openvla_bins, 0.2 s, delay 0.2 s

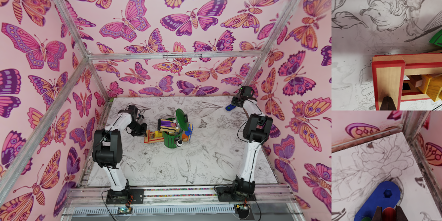R 558 -64 1088, 22 -2 98, 95 25 -20, 16. L -134 164 917, 43 57 70, 90 -28 -33, 0. Camera 888, -1 -62 -78

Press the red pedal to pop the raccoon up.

128 127 127 129 128 127 38 128 128 128 127 128 128 0
